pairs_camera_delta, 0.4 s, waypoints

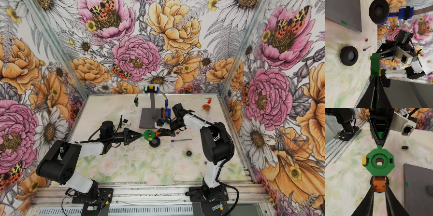R -19 154 876, -82 47 34, -21 -78 59, 24. L -137 162 848, 96 -3 29, 20 -63 -75, 7. Camera 887, 0 -64 -77

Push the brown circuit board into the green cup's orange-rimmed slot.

R: position x=-15 y=-2 z=-9 rotation rx=+0.3 ry=-2.4 rz=+0.1 grip=-24 | L: position x=+0 y=+0 z=+0 grip=-7
